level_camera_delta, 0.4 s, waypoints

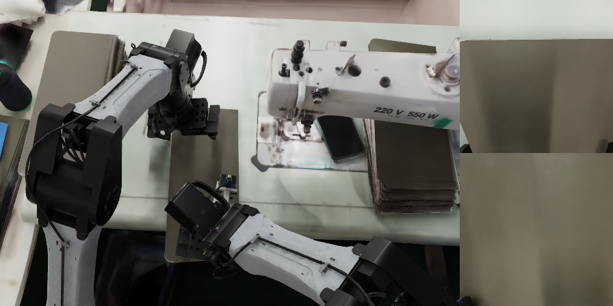R -27 808 189, -13 97 20, 98 15 -11, 95. L -81 802 412, 16 99 -1, 99 -16 -4, 95. Camera 822, 0 91 42, 100 0 0

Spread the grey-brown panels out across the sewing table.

R493494517507506500500 L503504498499503500500
